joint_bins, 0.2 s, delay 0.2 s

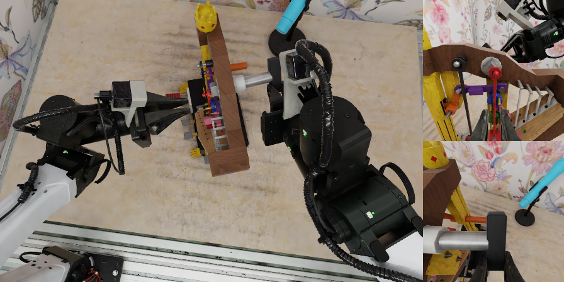R joints 35 82 78 -25 12 6, 380 -79 310, 82 32 -47, 37 -93 2, 18. L joints -13 84 43 47 58 -6, 338 79 286, 33 -94 6, -94 -33 0, 14. Camera 159 1 764, 25 4 -97, 13 -99 -1

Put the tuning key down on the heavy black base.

127 150 171 83 125 132 0 128 128 128 128 128 128 37
